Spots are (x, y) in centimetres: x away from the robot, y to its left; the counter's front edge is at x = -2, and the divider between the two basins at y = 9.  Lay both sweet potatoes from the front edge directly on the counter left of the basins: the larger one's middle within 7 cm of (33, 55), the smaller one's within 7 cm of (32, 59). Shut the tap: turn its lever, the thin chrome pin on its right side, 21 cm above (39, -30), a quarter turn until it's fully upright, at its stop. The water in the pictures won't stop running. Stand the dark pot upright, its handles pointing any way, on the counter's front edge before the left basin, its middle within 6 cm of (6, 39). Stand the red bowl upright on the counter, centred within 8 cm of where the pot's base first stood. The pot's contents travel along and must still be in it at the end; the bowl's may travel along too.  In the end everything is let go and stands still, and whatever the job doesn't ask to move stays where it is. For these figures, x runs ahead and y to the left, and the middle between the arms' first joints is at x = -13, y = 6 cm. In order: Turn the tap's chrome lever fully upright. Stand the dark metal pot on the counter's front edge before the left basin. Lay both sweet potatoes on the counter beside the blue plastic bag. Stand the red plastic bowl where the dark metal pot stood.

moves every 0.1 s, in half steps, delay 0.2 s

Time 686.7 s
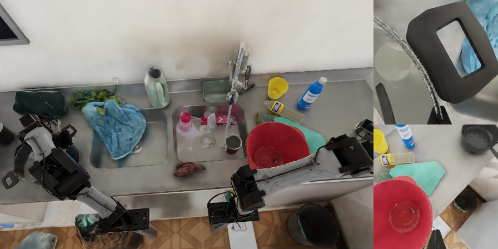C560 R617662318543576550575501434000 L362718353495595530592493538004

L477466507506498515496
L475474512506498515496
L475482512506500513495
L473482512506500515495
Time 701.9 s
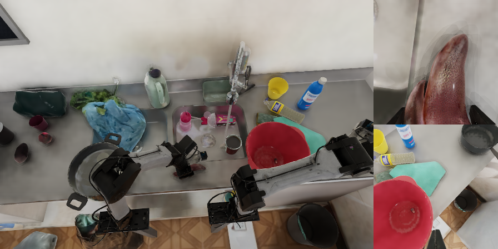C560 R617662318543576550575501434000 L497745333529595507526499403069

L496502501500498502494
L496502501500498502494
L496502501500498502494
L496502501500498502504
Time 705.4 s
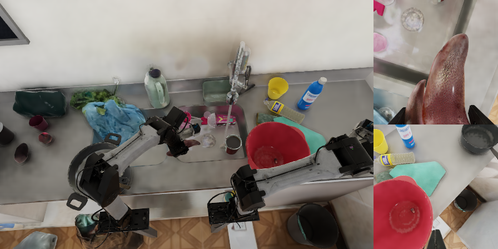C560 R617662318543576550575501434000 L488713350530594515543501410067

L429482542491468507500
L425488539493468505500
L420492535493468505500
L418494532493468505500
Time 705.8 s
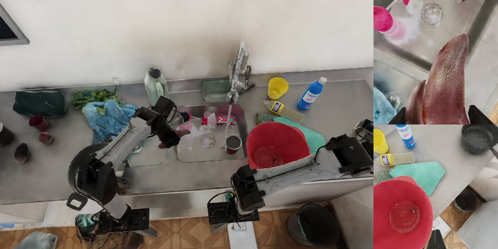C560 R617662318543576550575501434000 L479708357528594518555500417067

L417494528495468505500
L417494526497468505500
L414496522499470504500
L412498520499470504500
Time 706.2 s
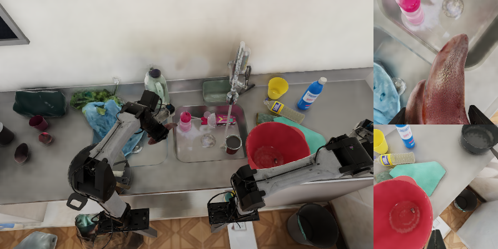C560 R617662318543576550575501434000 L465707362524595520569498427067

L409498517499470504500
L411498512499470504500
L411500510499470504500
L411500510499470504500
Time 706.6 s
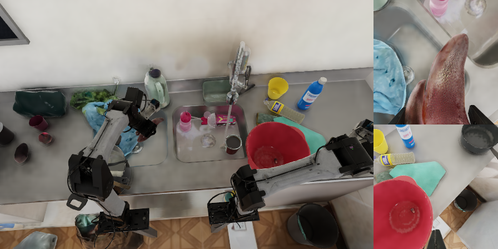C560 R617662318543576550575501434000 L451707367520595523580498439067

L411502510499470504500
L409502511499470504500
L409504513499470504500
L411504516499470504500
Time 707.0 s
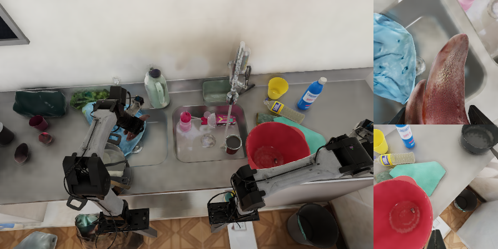C560 R617662318543576550575501434000 L435707370516595527589498455067

L410506523498470502500
L411506527496470503500
L409508529496470503500
L411508527496470503500
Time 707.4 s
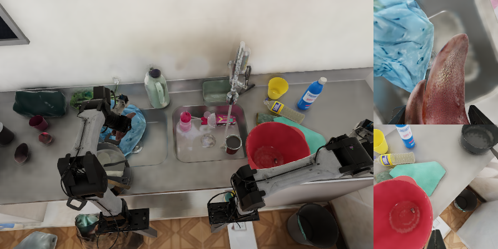C560 R617662318543576550575501434000 L422707371512595529595498468067

L410510523496470503500
L410510523496470503500
L408510523494470503500
L408512523494470503500
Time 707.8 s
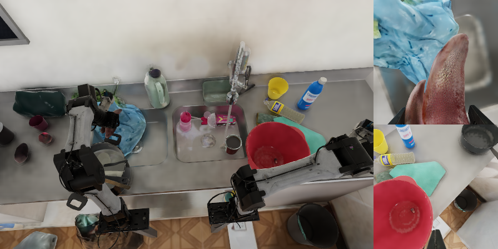C560 R617662318543576550575501434000 L406708375507595531599498485067

L408512519494470503500
L409520515494470501500
L409524515492470501500
L411526516492470501500
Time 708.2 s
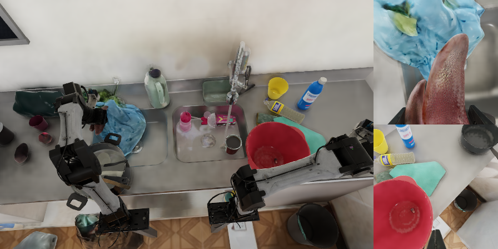C560 R617662318543576550575501434000 L392708379502595532600499500067

L413534516492472501500
L415540514494474501500
L415544512494474501500
L415552514494476501500
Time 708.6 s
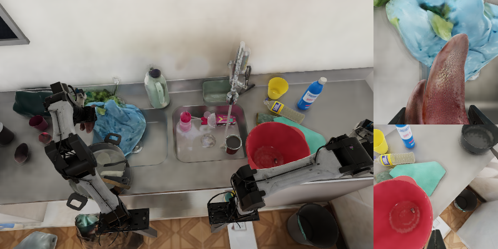C560 R617662318543576550575501434000 L378712382498595531599498513067

L416556518496478503500
L420560517496480503500
L424566517497482505500
L426570516499484504500
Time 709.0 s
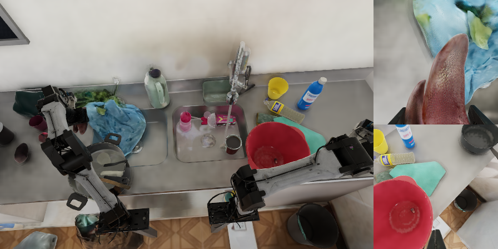C560 R617662318543576550575501434000 L366719383496596529597497524067

L430572516499486504500
L449552513499488504500
L463552513499492504500
L475550512499494504500
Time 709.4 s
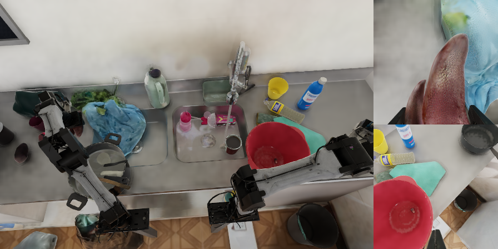C560 R617662318543576550575501434000 L358728384494596528595497530067

L479556511499496504500
L482564504496494503500
L488566498494494501500
L487560496494494501500
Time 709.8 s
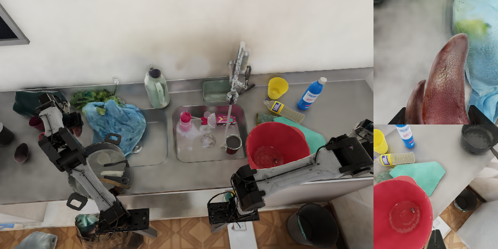C560 R617662318543576550575501434000 L354733386492595530595498531067

L487552496494494501500
L487544496494496501500
L489544495494496501500
L493548493494496501500
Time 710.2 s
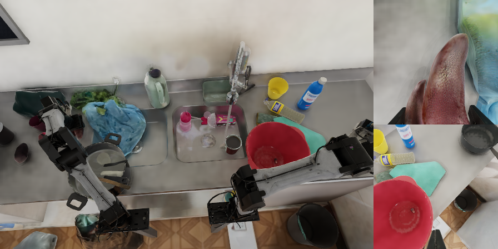C560 R617662318543576550575501434000 L353737387492595530595498532067

L495552493492496501500
L497550492492496499500
L495540495494496501500
L495536493494496501500
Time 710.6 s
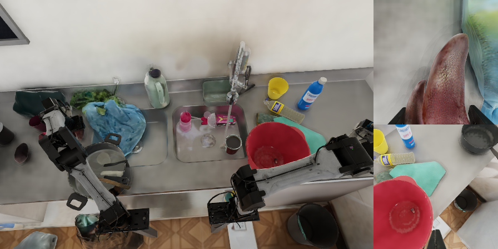C560 R617662318543576550575501434000 L353740387492595530595498532067

L497532492492496499500
L495528493494496501500
L495526495494496501500
L495526495494496501500
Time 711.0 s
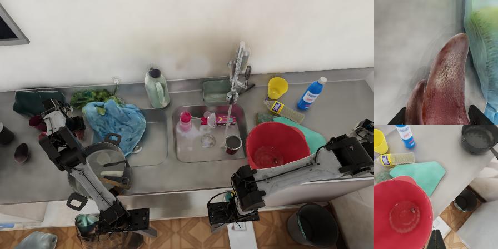C560 R617662318543576550575501434000 L353741387492595530595498532067

L497526492494496499500
L499520494494498499500
L499510496
hold
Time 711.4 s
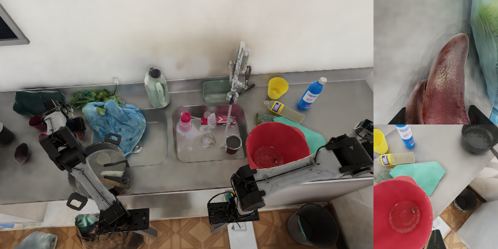C560 R617662318543576550575501434000 L353744386491596528594499533067

L500496500
L500496500
hold
hold
L500496500
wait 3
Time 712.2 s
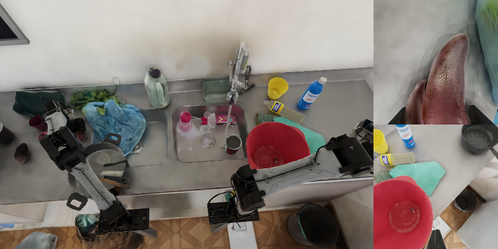C560 R617662318543576550575501434000 L353745386491596527594499533067

L500496502
L501496504
L499498504
L501498504
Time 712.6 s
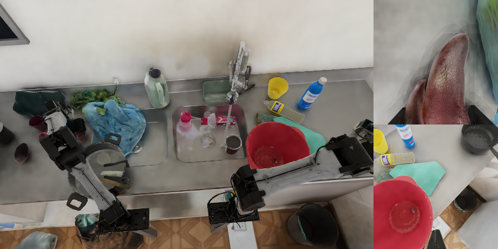C560 R617662318543576550575501434000 L353745385491596527594500533067

hold
hold
hold
L500500502502500500520
L500500502502500500520
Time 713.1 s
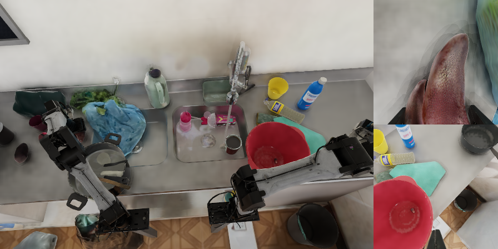C560 R617662318543576550575501434000 L353744385491596527594500533067

L500500502500500500513
hold
hold
L504502497
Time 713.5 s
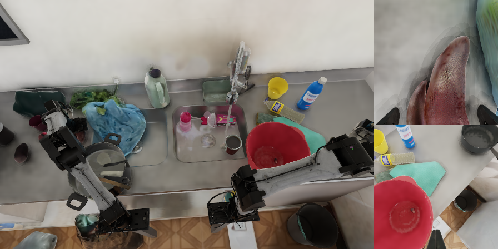C560 R617662318543576550575501434000 L352744386490596528594500533086

L505458495504500501500
L507414491509500505500
L511372488513500508500
L514338486518500512500
L532334481520502511500
L551354475517502508500
L573398470510502501500
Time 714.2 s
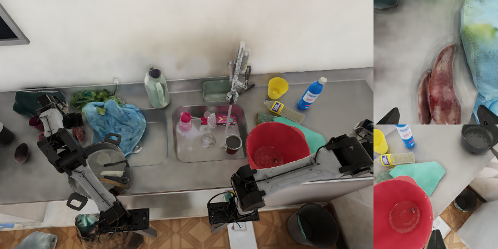C560 R617662318543576550575501434000 L352727386486593534594502534086

L586434468506502497500
L593456473505504495500
L595470473505504493500
L591470475507502495500
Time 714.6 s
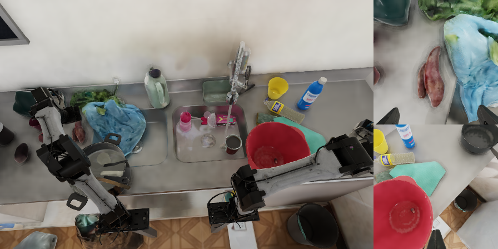C560 R617662318543576550575501434000 L361710382483590541594503533086

L590470479510502497500
L591470483510502499500
L589470484512502498500
L584472482512500498500
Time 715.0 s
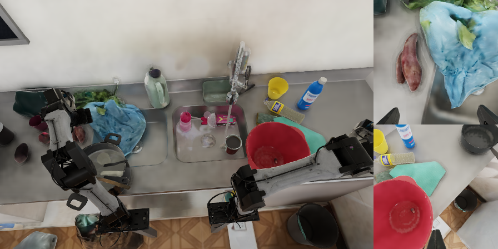C560 R617662318543576550575501434000 L378707378488590542595499531086

L582474480510500499500
L582474482510500499500
L582478480510500499500
L582480479508500499500
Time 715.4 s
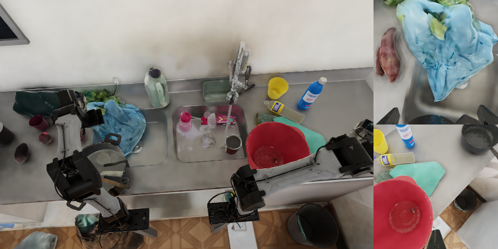C560 R617662318543576550575501434000 L393704375491588546596495528086

L580482477508500499500
L580482477508500499500
L579486475508500499500
L579486475508500497500
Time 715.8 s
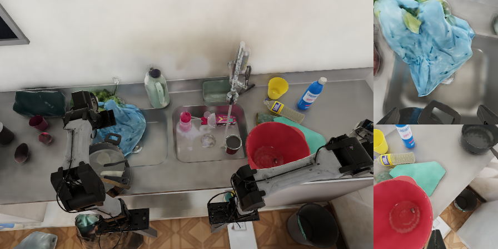C560 R617662318543576550575501434000 L406702373495587549597492524086

L578486477508500497500
L576486477506500497500
L576488477506502497500
L575490475504502497500
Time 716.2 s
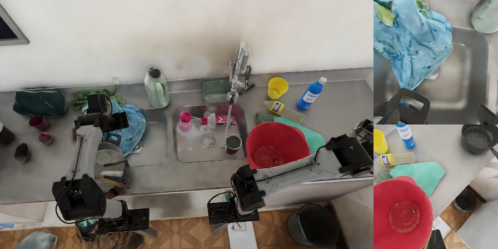C560 R617662318543576550575501434000 L421699369500586551597488520086

L575494471504502497500
L575494471504502497500
L574496469502502498500
L573494472502504498500
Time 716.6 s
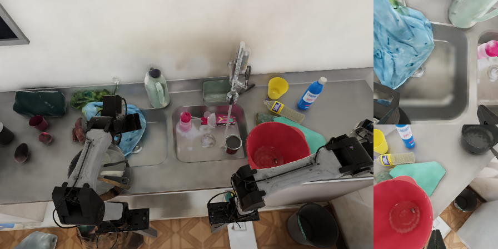C560 R617662318543576550575501434000 L438697366506585553598484514086

L573496470502504498500
L571496470502504498500
L571494472504504497500
L569494472504502497500
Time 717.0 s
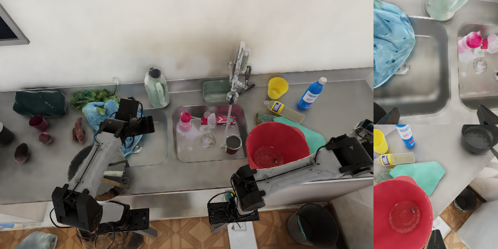C560 R617662318543576550575501434000 L453696363513584553598481507086

L569492476504502497500
L570490478506502497500
L572490482506502497500
L573488488507502495500
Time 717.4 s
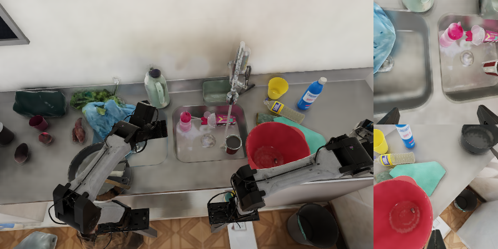C560 R617662318543576550575501434000 L466696358518584551598478501086

L576488493507502495500
L578488495507502495500
L580488495507500495500
L582488495507500495500
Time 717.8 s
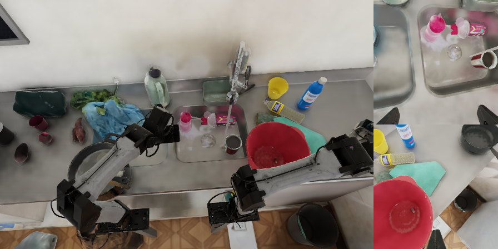C560 R617662318543576550575501434000 L478696354523583550597476496086

L580488495507498493500
L578490495507498493500
L580490495507496493494
L582492495507496493494
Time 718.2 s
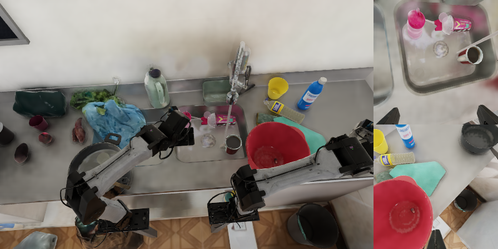C560 R617662318543576550575501434000 L494696350528583549596473491086

L582492495507496493500
L582494495507494493494
L582494495507494493494
L582496495507494493500
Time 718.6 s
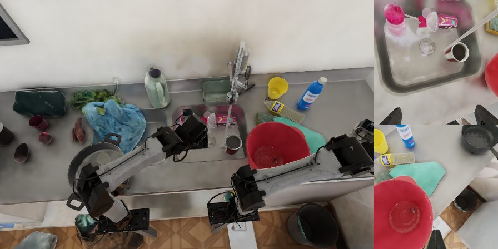C560 R617662318543576550575501434000 L509696347532582548595469489078

L582498495505492493494
L582498495505492493494
L582500495505492493500
L580502491503492494493
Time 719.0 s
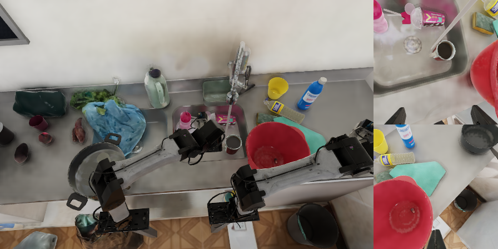C560 R617662318543576550575501434000 L524696345535580548593466489070

L578504491503492494494
L577504489503492495500
L571508490502492498494
L561508491502492500494
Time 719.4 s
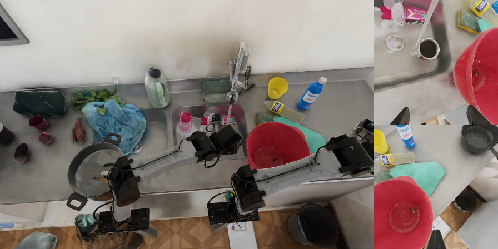C560 R617662318543576550575501434000 L539697342539579547591460490064

L548510493502492502500
L534510495502492502500
L526510496503492504500
L516510498503494504500
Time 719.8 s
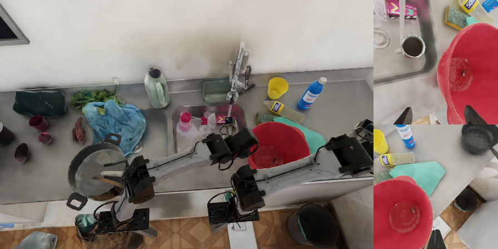C560 R617662318543576550575501434000 L549697340541578547590458491058

L512510500505494505500
L508510501505496505500
L510508501505496505500
L512510500505496505500
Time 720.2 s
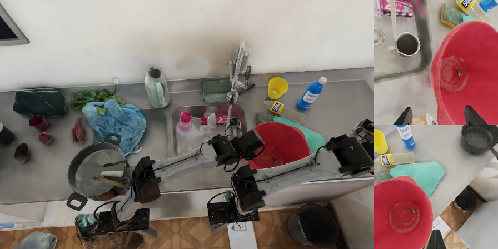C560 R617662318543576550575501434000 L553697339542578547590456493058

L512510500505496505500
L510512499505496505500
L504512501505496505500
L498510502505496505500
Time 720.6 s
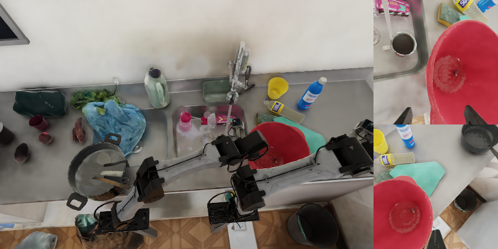C560 R617662318543576550575501434000 L556697338542577547589455493058

L497508505505496505500
L497508505505496507500
L497508505505496507500
L495508505505498507500
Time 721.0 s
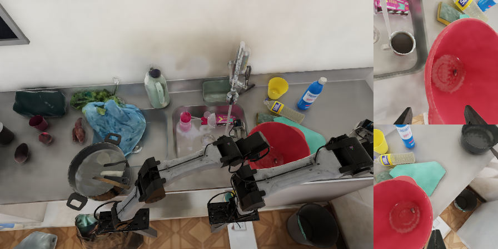C560 R617662318543576550575501434000 L557698338542578547589455494058

L494510503505498505500
L494506503
L496506501
L498508500
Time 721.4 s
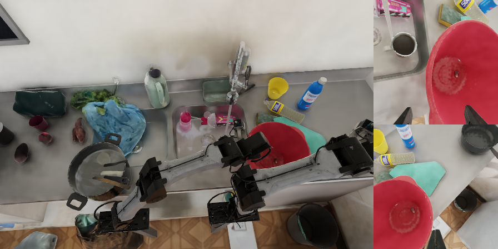C560 R617662318543576550575501434000 L556698338540577549590457494058

L500506498
L500502500
hold
L502496500
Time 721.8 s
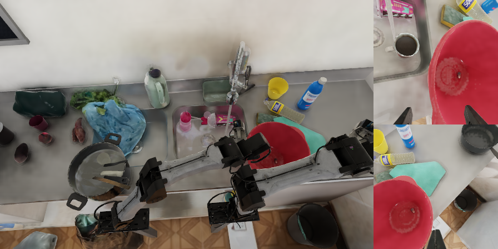C560 R617662318543576550575501434000 L556699338539578549591459494058

L502494500
L502496500
L502494500
L500494500
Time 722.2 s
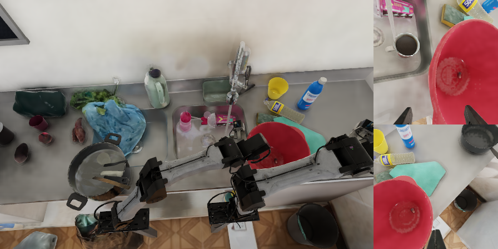C560 R617662318543576550575501434000 L556700339539578550591458494058

L500494500
L500494500
L510520515
L518542530
L526566543
L529586546
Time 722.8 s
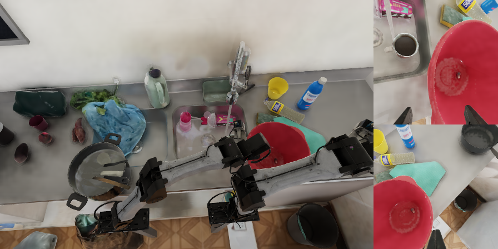C560 R617662318543576550575501434000 L557699339540577550590457494058

L525592551497500505500
L522574543
L521552533
L519526524
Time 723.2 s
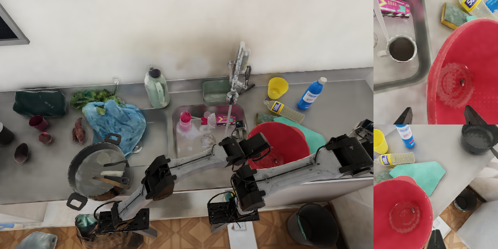C560 R617662318543576550575501434000 L561712345538578550591459494058

L519510520
L515504518
L510506517
L508510515498500498460
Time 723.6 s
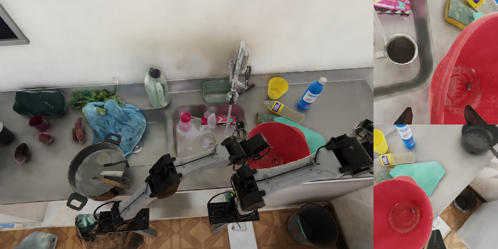C560 R617662318543576550575501434000 L562715347539577550591459493058

L506510515498500498460
L506510513498500498461
L504510512498500500480
L503510510498500500488
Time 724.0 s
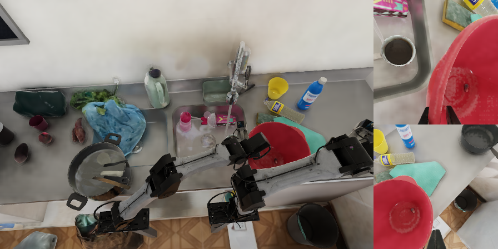C560 R617662318543576550575501434000 L563715347539577550591458493016

L503508510498500500488
L499508506498500500488
L499506504
L496506503
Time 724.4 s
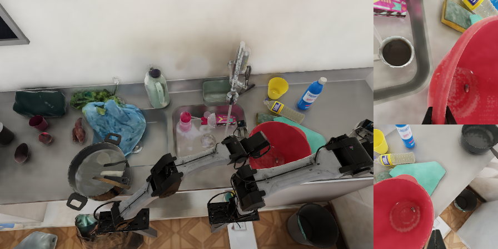C560 R617662318543576550575501434000 L564715348540577549590457493013

L480470501
L462434499
L443432496
L426432494
